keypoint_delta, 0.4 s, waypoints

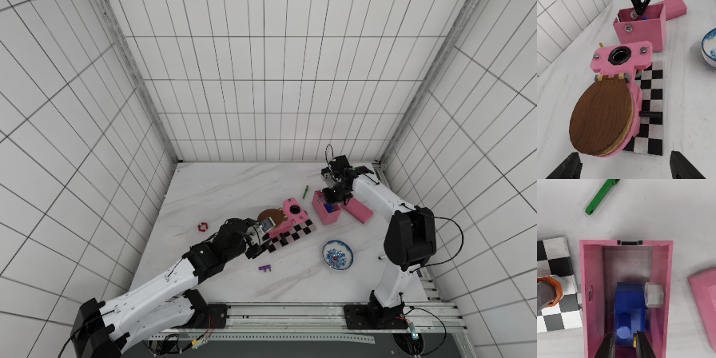R 256 759 521, -9 96 27, 95 0 30, 18. L -22 691 342, 59 54 61, 55 28 -78, 69. Camera 882, 0 76 64, 100 0 0

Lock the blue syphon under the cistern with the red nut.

R500474499504500499496500497 L489503509486518486502518486
